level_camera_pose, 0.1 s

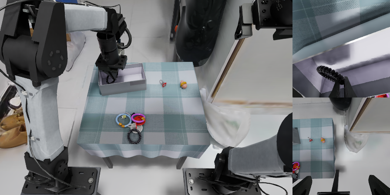R 269 250 375, 2 89 46, 100 -1 -3, 92. L -127 507 483, 0 100 0, 98 0 -19, 8. Camera 571, 0 80 60, 100 0 0
R567563344502589546600499497092 L468627371500600500598500481008

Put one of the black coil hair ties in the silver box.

L467631371500600499598500480003
